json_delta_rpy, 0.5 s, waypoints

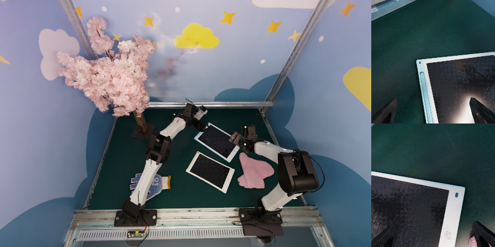R 397 -275 72, 60 -2 -80, -45 -83 -32, 95. L 540 -63 72, 30 -70 -65, -78 -57 25, 95. Camera -128 76 900, 63 -2 -77, -2 -100 1

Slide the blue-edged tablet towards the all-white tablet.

{"right": {"position": {"x": 1.0, "y": 3.1, "z": -0.4}, "rotation": {"roll": 0.6, "pitch": 1.0, "yaw": 0.1}}, "left": {"position": {"x": -7.5, "y": -5.2, "z": -8.0}, "rotation": {"roll": 0.0, "pitch": 1.3, "yaw": -1.7}}}
